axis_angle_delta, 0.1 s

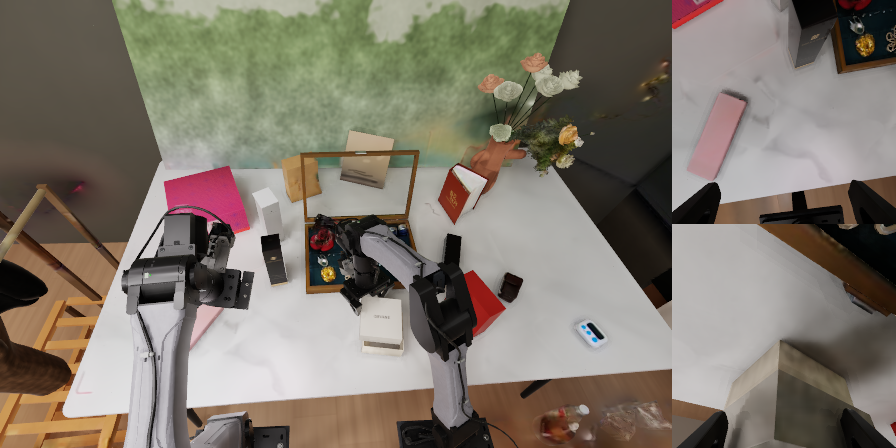R 302 -76 79, -24 -12 -96, 52 -85 -3, 78. L 245 239 287, 42 -4 -90, -13 -99 -1, 90. Camera -71 43 879, 63 -4 -78, -4 -100 2

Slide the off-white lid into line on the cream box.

right position: -1.9 -1.2 0.0; rotation: -0.65 0.74 -0.17 5.5; gripper: 7.6
left position: 0.0 0.0 0.0; rotation: 0.94 0.35 0.02 0.1; gripper: 9.0
